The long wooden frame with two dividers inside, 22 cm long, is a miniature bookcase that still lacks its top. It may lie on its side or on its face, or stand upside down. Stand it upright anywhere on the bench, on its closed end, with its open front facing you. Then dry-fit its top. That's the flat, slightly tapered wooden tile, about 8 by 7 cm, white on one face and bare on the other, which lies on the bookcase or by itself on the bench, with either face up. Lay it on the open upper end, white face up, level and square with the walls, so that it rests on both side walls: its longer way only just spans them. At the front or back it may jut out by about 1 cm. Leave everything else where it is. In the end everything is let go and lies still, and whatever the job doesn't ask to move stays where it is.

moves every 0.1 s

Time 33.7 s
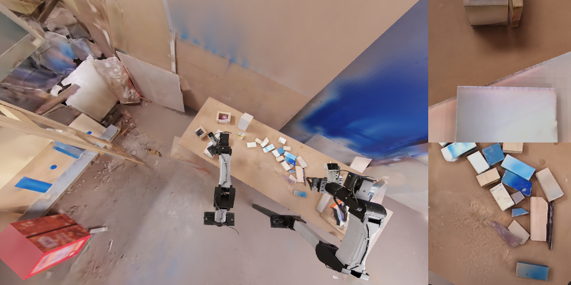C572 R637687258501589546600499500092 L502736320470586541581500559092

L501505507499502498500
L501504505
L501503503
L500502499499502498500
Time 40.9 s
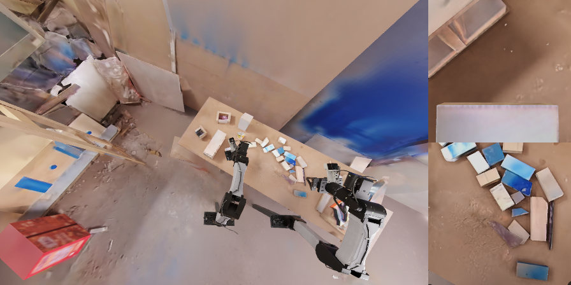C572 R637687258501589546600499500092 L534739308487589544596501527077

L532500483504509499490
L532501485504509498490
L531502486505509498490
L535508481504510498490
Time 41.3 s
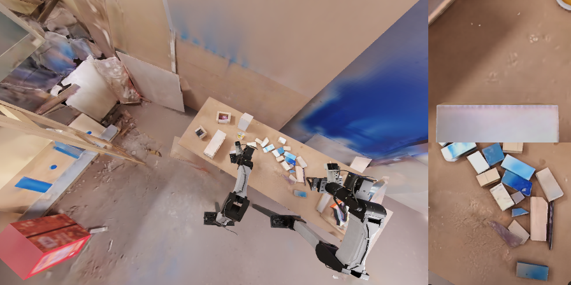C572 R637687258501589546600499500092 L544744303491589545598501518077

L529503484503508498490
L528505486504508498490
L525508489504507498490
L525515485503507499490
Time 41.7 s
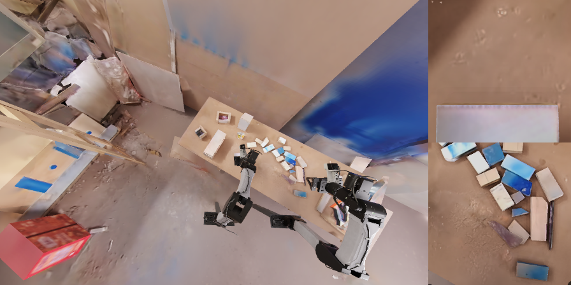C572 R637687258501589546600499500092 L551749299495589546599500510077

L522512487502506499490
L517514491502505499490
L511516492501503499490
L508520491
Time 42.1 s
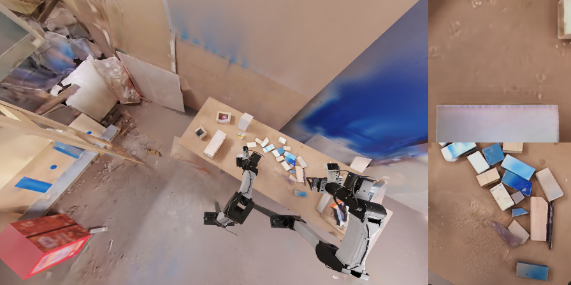C572 R637687258501589546600499500092 L556751298498587548600499507077

L508519490
L507518491499502501490
L506516491
L505516491
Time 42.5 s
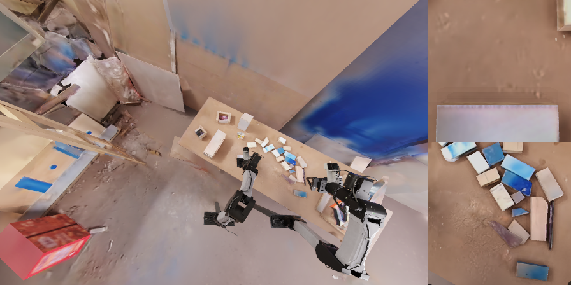C572 R637687258501589546600499500092 L557755298498588548600499505077

L504515490
L503515490
L502516490498501501490
L501514490
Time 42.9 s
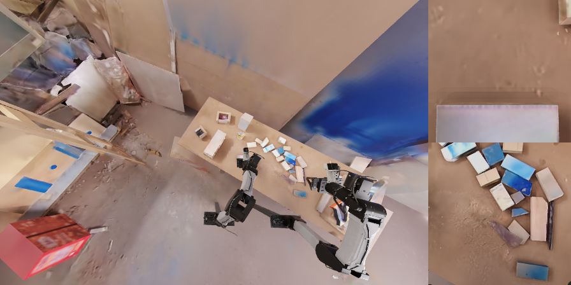C572 R637687258501589546600499500092 L557757297499588548600499505077

L502512490
L502510491
L502509491
L502509491
L502509490
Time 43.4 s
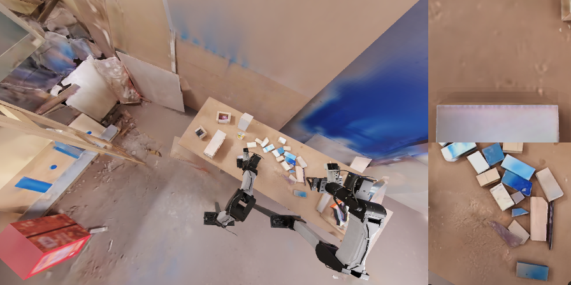C572 R637687258501589546600499500092 L557758297498588548600499505077

L501507491
L501504495
hold
hold
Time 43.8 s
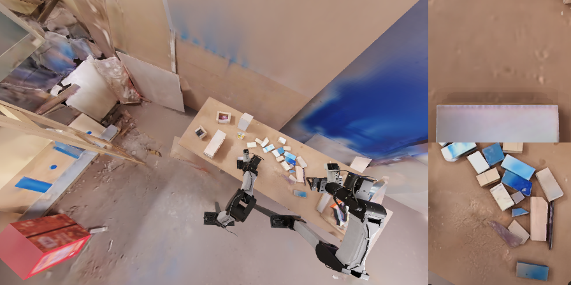C572 R637687258501589546600499500092 L558760295498588547600500503077

hold
hold
hold
R495504507502503500500 L500500500500500500515
R489509515504506500500 L500500500500500500515
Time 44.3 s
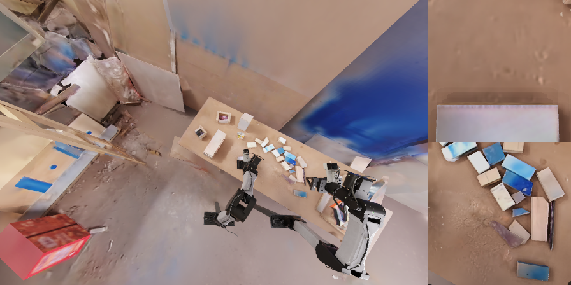C572 R636688258501589545600499500092 L558759295498588547600500503084

R480516520504506500500 L498498496499500501514
R475517522505506500500 L497497491498500502500
R473515522507507500500 L495495487497501503500
R483507517507507500500 L494495487496501503500
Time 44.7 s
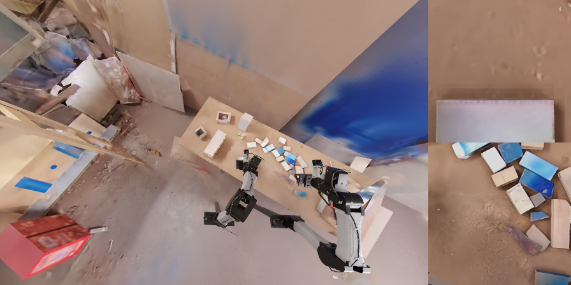C572 R626697263500590543600500500092 L558760294498589546600500503091

R482507516507506500500 L491484485495503504500
R480509517507505500500 L488472482494505504500
R472516518506503500500 L487461479493507504500
R478512515505504500500 L489461482495508503500
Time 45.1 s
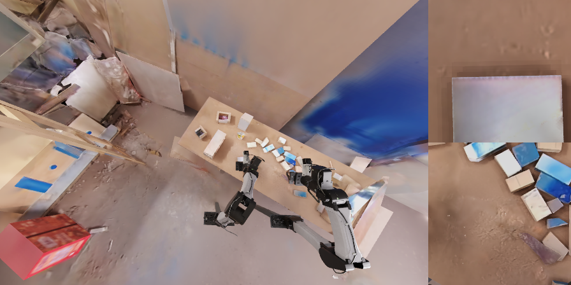C572 R618703266500590544600500501092 L556757290497591542600503500091

R479512517505505500500 L483460492494511503500
R477516519505504500500 L476461501493513504500
R471524520503503500500 L470458508492516503500
R478520518503503500500 L474461507494514502500
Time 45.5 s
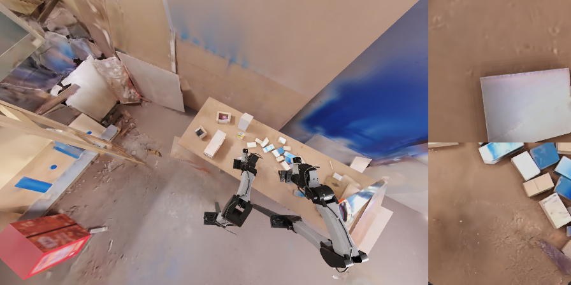C572 R609709269499589545600500502092 L550750292498593537599506491091

R478518519503504500500 L473462507494515501500
R476518519504504500500 L472464508494515501500
R470523519503502500500 L469463513494516501500
R477520515503502500500 L472468511495513501500
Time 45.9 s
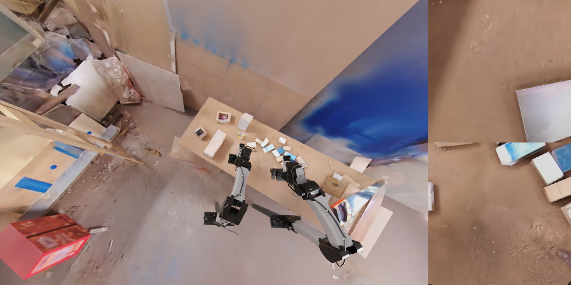C572 R600716273498589545600500503092 L541741298501594534598506482091

R478519515503503500500 L472475509495513500500
R477519516503503500500 L471483507493514500500
R471523518503502500500 L467485510492515500500
R476522515502502500500 L471487509493512500500
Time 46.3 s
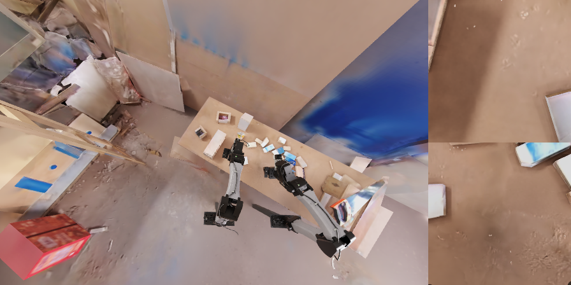C572 R592723276497590544600500505092 L532735304503594533596506473091

R477522514502503499500 L471489509493513499500
R476521515503503499500 L471490508493514499500
R471524516503502499500 L468489512494515498500
R476520514503502500500 L471491508494512498500
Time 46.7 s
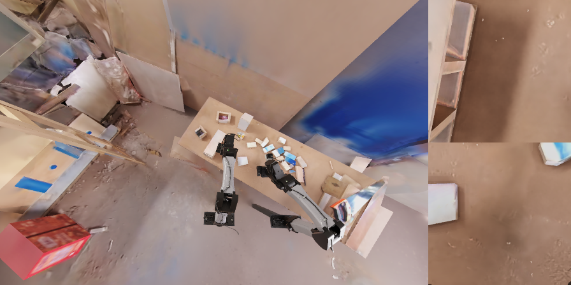C572 R583731278498590543600499507092 L522732311506595531594505465091

R477519515504502500500 L471493507495513498500
R475518517505503500500 L472495508495514497500
R471523518504502500500 L468496512496515496500
R475519516504502500500 L472497508496512496500
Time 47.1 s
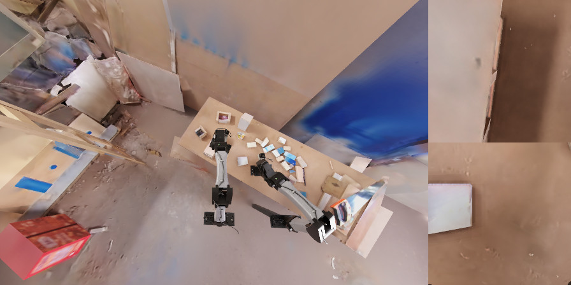C572 R576740280498591542600498508092 L511732319509595530590504458091

R473515519505502501500 L475504506497512496500
R470512524507502502500 L481509506497512496500
R466513526507502502500 L481513510498512496500
R472510522507502502500 L485511507498510496500
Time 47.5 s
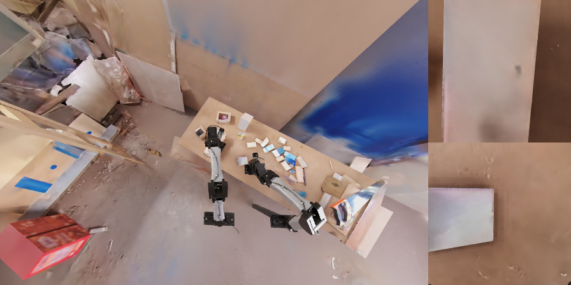C572 R568748283498591542600498509092 L504736324513595529587503451091

R477508520506503501500 L490506501498507496500
R481505520507503501500 L497501497498505497500
R481506521507503501500 L501498497498505497500
R484507518506502501500 L501498497498504497500
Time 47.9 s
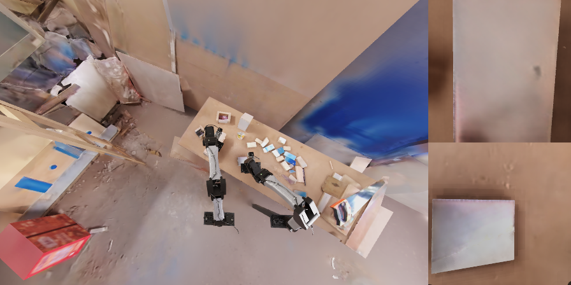C572 R563753286497590544600498509092 L502738326514595528586503449091

R486505516505502501500 L501500496498503497500
R487501516505502501500 L501500495498503496500
R487499515505502502500 L501500495497503496500
R489500514505502501500 L501501494497503497500
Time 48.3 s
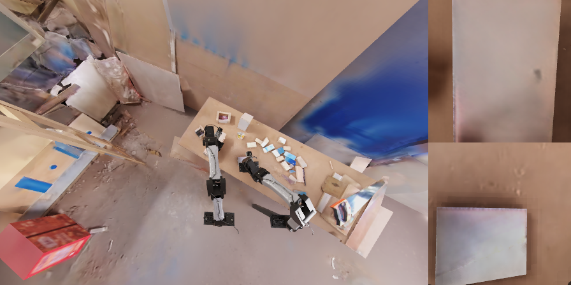C572 R561756288497589545600499510092 L502739326514595528585503448091

R491502513504502501500 L500500494497502497500
R492504513504502500500 L500498493498502497500
R493502512504502500500 L500498493498502497500
R493499511504502500500 L500498493498502497500
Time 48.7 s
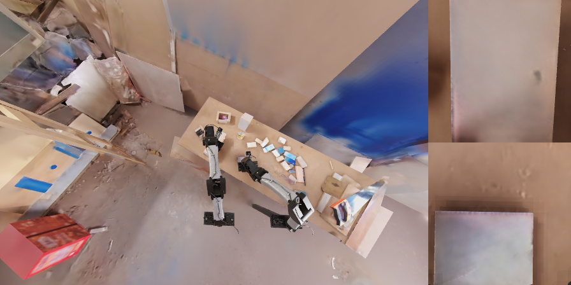C572 R560758289497590544600499510092 L502739326515595528585502448091

R494496510504502501500 L500498493498502497500
R494495510504502501500 L499498495498501498500
R494495509504502501500 L499498496
R494495509504502500500 L500497498
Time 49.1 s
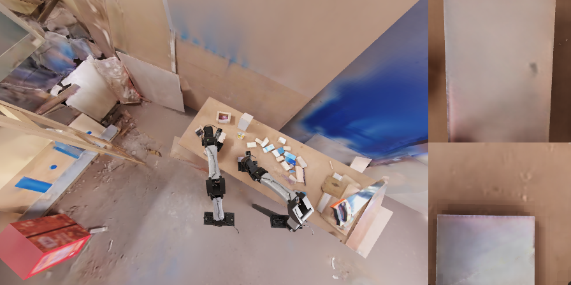C572 R560758290497589546600499509092 L502739324517595526585499447091

R495496508503502500500 L501497500
R497498505 L500497502
L500498502
L500498502
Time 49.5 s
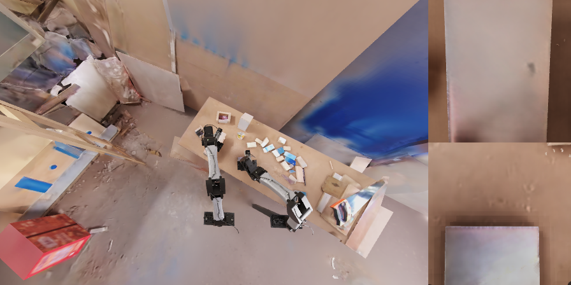C572 R559757292497588548600499508092 L502738325517595526584499446091

hold
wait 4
R499502501
R497505502
R497506503500500500500
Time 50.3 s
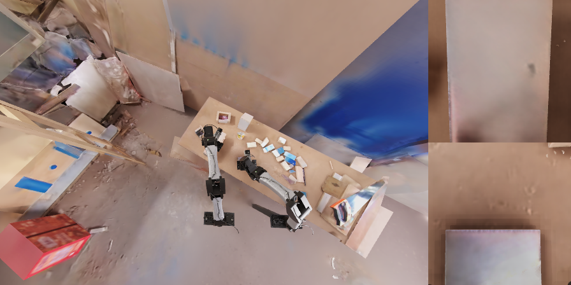C572 R558758292498588548600499507092 L502738325517595527584500446091

R497507502 L500504501
R496507503 L500506502
R496504503 L500507502
R496502503 L500507501
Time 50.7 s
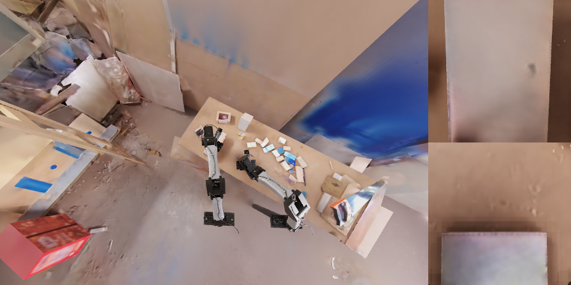C572 R558760293498588547600498507092 L502738325517595526584499446091

R497500502 L500506501
R497499502 L500505500
R498499501 L500505500
R498499501 L500505500
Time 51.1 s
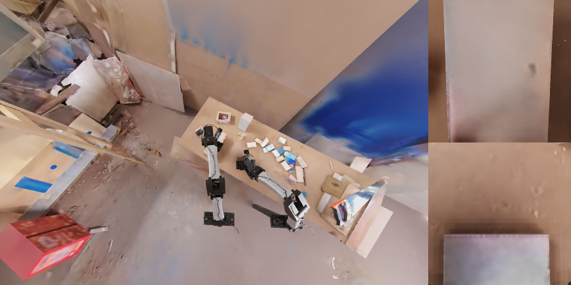C572 R557760293498588547600498507092 L502739325517595526584499446091

L500505500
L500504500
L500504500
L500504500
L500504500
L500504501
